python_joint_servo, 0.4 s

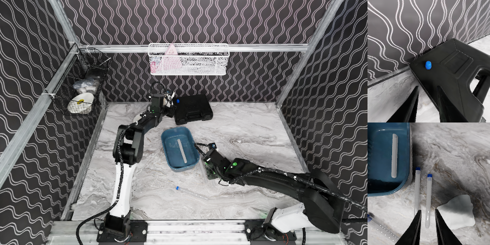R joints 51 83 48 -28 20 32, 251 -85 81, 53 12 -84, 24 -97 1, 25. L joints -13 140 107 3 14 6, 639 115 89, 76 -43 -48, -48 -88 3, 34. Camera -120 54 886, 62 0 -78, -1 -100 0
right.servo_j([0.893, 1.453, 0.842, -0.495, 0.352, 0.567])
right.gripper.move(0.025)
left.servo_j([-0.225, 2.435, 1.860, 0.055, 0.251, 0.110])
left.gripper.move(0.034)

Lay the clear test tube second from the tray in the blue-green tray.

right.servo_j([0.949, 1.549, 0.845, -0.392, 0.411, 0.646])
left.servo_j([-0.219, 2.368, 1.827, 0.086, 0.266, 0.108])
left.gripper.move(0.035)
